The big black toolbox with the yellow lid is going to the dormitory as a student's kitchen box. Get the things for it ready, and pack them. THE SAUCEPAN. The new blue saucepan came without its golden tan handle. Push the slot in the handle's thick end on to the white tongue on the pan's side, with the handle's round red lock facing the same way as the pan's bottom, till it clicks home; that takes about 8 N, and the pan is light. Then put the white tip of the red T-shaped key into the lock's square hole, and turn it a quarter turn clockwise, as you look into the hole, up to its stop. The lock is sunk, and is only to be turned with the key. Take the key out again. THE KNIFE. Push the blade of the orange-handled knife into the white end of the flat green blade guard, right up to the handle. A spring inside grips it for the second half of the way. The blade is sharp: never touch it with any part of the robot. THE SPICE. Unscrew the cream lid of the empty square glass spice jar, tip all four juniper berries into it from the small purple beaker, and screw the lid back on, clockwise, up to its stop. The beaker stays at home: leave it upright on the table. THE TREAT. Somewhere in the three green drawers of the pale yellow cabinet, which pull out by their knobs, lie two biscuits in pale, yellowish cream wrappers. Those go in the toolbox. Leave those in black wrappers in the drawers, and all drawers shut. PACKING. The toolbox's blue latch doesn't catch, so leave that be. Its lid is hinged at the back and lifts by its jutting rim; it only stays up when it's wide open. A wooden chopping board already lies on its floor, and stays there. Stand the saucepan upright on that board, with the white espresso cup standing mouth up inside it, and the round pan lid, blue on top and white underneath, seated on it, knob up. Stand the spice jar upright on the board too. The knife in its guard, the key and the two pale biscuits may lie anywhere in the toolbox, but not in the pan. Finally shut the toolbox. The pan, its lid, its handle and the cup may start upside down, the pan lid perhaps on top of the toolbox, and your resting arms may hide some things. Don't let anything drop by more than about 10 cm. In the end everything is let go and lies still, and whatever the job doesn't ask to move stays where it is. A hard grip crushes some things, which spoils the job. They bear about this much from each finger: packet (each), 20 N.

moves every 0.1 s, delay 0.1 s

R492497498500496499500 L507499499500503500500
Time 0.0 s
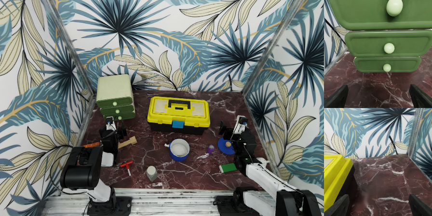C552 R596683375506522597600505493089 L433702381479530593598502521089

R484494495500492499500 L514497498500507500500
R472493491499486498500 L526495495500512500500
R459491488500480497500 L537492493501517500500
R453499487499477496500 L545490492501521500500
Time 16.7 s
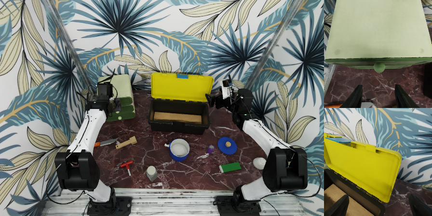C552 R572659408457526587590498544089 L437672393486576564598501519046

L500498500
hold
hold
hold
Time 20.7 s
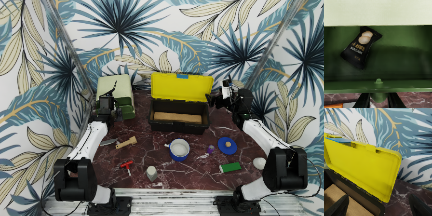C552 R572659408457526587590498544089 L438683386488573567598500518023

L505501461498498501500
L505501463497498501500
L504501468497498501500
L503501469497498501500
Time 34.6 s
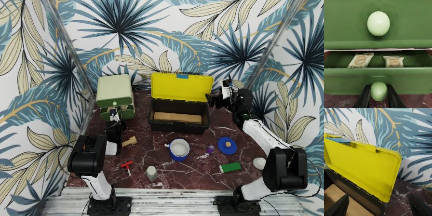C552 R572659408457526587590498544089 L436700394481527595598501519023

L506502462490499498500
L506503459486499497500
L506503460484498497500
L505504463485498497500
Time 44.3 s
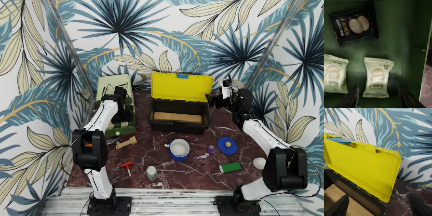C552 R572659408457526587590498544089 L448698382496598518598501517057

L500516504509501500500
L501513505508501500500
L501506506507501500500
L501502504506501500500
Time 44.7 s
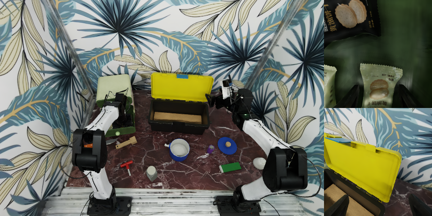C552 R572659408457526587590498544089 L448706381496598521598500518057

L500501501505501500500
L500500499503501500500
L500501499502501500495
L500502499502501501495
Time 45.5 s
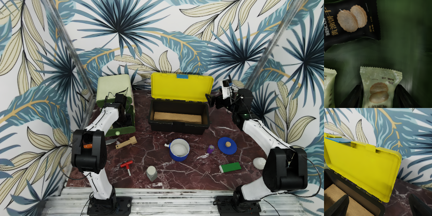C552 R572659408457526587590498544089 L448707383496597524598500518050

L501502497501501500495
L502501497501501500495
L502501497500501500495
L502502497499501500495
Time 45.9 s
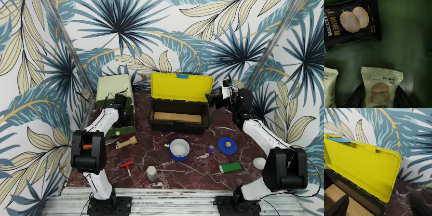C552 R572659408457526587590498544089 L448707383495596526598500518043

L501502497498501500495
L501501497498501500495
L500501497499501500495
L500502497499501500495
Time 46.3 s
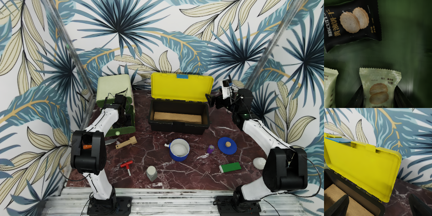C552 R572659408457526587590498544089 L448707383495596527598500518038

L500502497498501500495
L501501497498501500508
L501501498
hold
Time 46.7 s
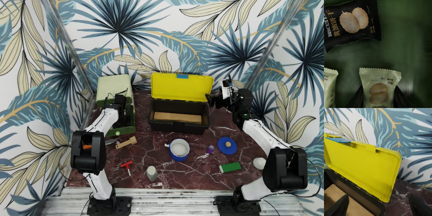C552 R572659408457526587590498544089 L448707382495596527598500517038

hold
hold
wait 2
L500494501
L500488502
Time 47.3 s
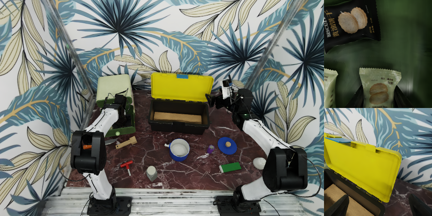C552 R572659408457526587590498544089 L448707382496597526599500516038

L499476506
L499465510503499500500
L499457513504499500500
L499455512504499501500
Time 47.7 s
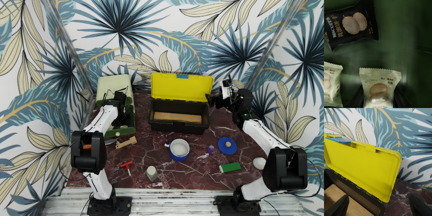C552 R572659408457526587590498544089 L448701382497597523599499516038

L498456510503499501500
L498459508
L497466506
L498472505
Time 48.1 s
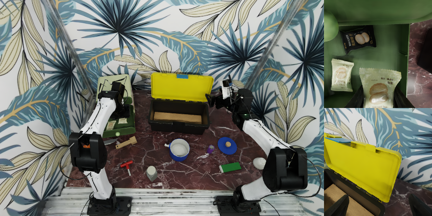C552 R572659408457526587590498544089 L449687385498597525599498516038

L497483503
L497491504
L497495505502498502500
L498494507503498502500
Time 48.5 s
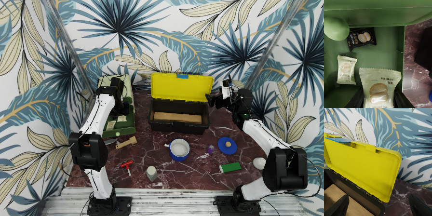C552 R572659408457526587590498544089 L449683384497598522599499516038

L498493509505498501500
L497492510506498501500
L498492510506498501500
L499492509505499501500
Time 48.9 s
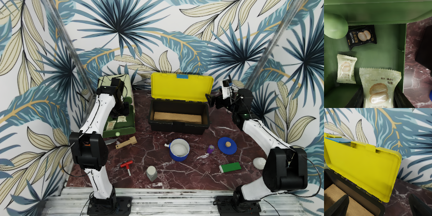C552 R572659408457526587590498544089 L449684384497598521599499516038

L499493508504499501500
L498496505503499501500
L498499502
L498501500
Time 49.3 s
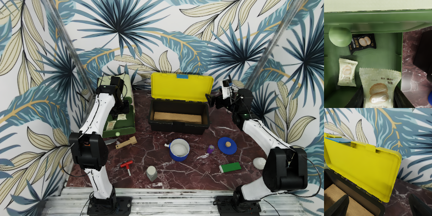C552 R572659408457526587590498544089 L449682386497597525599499516038

L499501499
L499501498
L500501498
L500502498
L500501498
L500501498
L500501498
L500502498
L500501498
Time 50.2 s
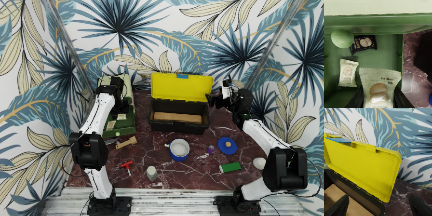C552 R572659408457526587590498544089 L448682386496597526599499517038

hold
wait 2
L504499502501503501500
L509500503502507501500
L516500507503513503500
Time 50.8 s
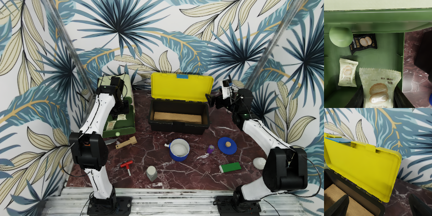C552 R572659408457526587590498544089 L448682386496597525599500516038

L523501509504519504500
L528501512505524505500
L529503514505526506500
L530505516505527507500
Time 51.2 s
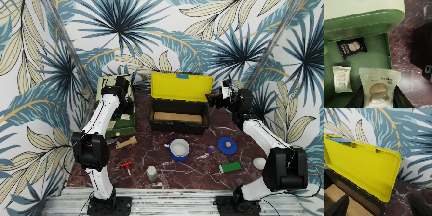C552 R572659408457526587590498544089 L455682388498596529600502500038

L530507517505527507500
L531509519505528507500
L531508520506528507500
L531505521506528507500
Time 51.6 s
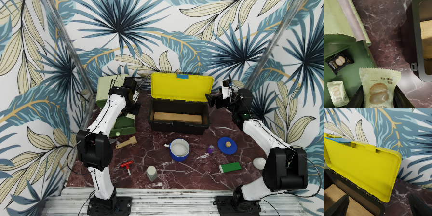C552 R572659408457526587590498544089 L464683390500595532596508475038

L532503521507528506500
L533502522507529506500
L534503521507529506500
L535503521507529506500
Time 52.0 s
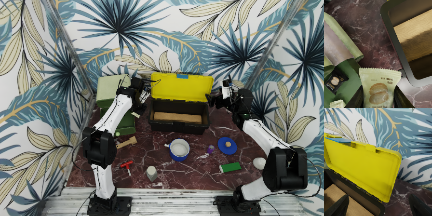C552 R572659408457526587590498544089 L473685394504593536586515452038

L536503520507529505500
L536503519507529505500
L536503519507529505500
L537503519507530505500
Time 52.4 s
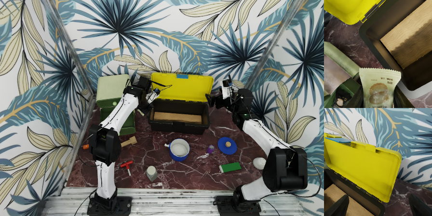C552 R572659408457526587590498544089 L482686398507592539570524432038

L538504518506530504500
L539504517506530504500
L537505515505528503500
L530504511504523502500
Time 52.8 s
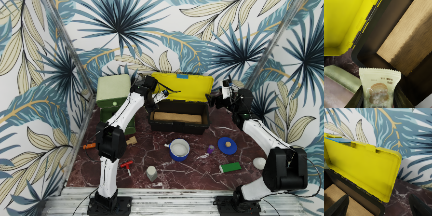C552 R572659408457526587590498544089 L491686403512590541549531418038

L527504509503520502500
L524504508502518501500
L523505507502517501500
L521507504500515501500
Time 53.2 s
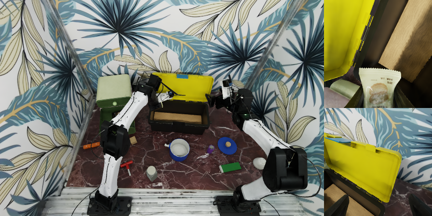C552 R572659408457526587590498544089 L497686406516589543533536413038

L518508501499512501500
L518507502499511500500
L517507501499512500500
L518507502499512500500
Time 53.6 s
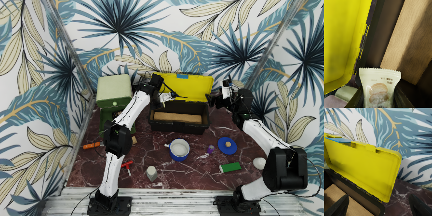C552 R572659408457526587590498544089 L500686407517589543525538411038

L517508501499511500500
L514508499498508499500
L512508497498507499500
L511507498498505499500
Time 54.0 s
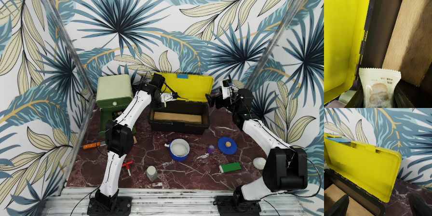C552 R572659408457526587590498544089 L501686408519588543519539410038

L510507499498505498500
L510507499498504498500
L509507499498504498500
L506504499499503499500
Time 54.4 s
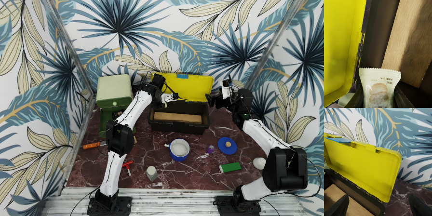C552 R572659408457526587590498544089 L503687408520589541517538409038

L504501500
L501498500
hold
hold
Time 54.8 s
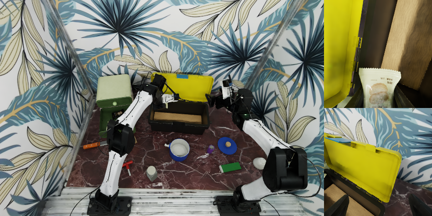C552 R572659408457526587590498544089 L504688408522589540515538409038

hold
L499507501499500501500
L499514501498502502500
L499527502496504504500
L499538502494506506500
L499545503494507506500
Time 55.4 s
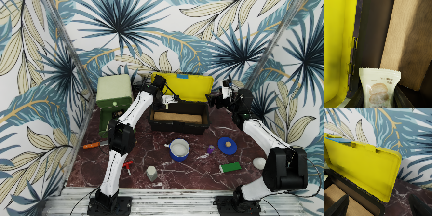C552 R572659408457526587590498544089 L504692408521590538512536407038

L498546503494507506500
L498542503495506505500
L498541503497506504500
L498536504498504503500
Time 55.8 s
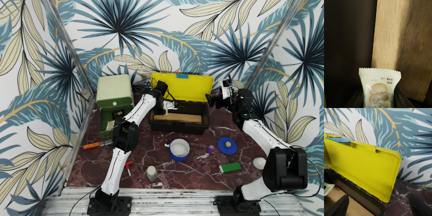C552 R572659408457526587590498544089 L505707408518594529503529404038

L498532504499503502500
L498525504
L498521502
L497514502
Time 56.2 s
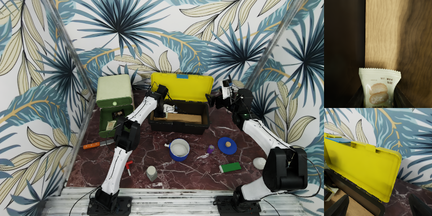C552 R572659408457526587590498544089 L505715408517595527499528404038

L497510502
L496508502
L496508500
L496509499
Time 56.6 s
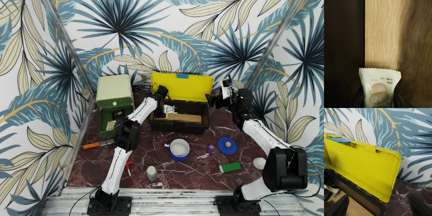C552 R572659408457526587590498544089 L505715409518594528499529404038

L496509499
L497507499499500501514
L498503500499500500512
L499502500500500500507
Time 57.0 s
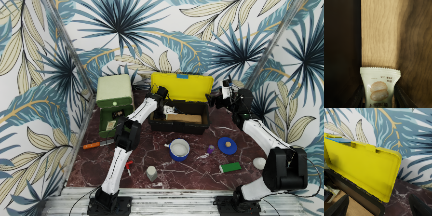C552 R572659408457526587590498544089 L505717408517595527499528404047

L499502500
L499502500
hold
L499493500
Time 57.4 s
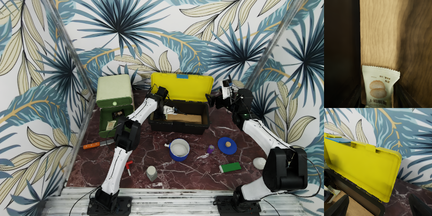C552 R572659408457526587590498544089 L505718408517595527499528404050

L499487500500499500500
L498472499501497498500
L499458499503496497500
L498444498505494495500
L498428498507491493500
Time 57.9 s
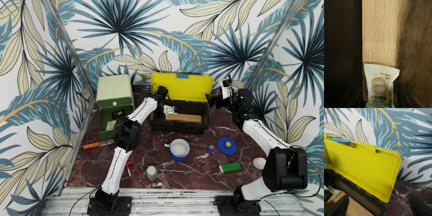C552 R572659408457526587590498544089 L505716408517595527499527404050

L496417497509488491513
L497428499509490492513
L494433497509488492507
L485449493506483493500
